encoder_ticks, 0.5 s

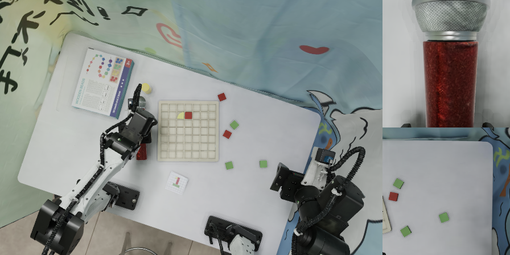R joints -12 76 97 -83 -7 -12, 277 -269 308, 48 2 -88, 4 -100 0, 94. L joints -12 79 40 -38 -9 -32, 251 203 38, 25 11 -96, 36 -93 -1, 54. Camera 272 18 1034, 4 1 -100, 31 -95 0
1912,2914,3155,1105,1971,1908,94,1907,2946,2503,1613,1940,1679,54

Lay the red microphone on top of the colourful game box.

1912,2914,3155,1105,1971,1908,94,1922,2978,2490,1667,1958,1703,54
